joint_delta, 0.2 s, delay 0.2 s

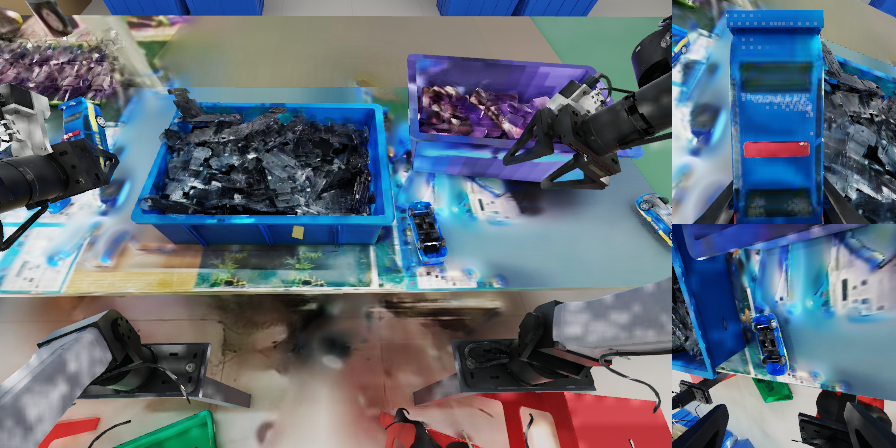R joints -20 81 77 -84 -27 -7, 249 -312 192, 19 43 -88, -16 -87 -46, 86. L joints 24 48 40 -31 22 -2, 273 371 182, 80 -4 -60, 15 -95 26, 50. Camera -84 0 556, 54 -2 -84, -1 -100 1

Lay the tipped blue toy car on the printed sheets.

R369517476531529305501 L559547536447431467459
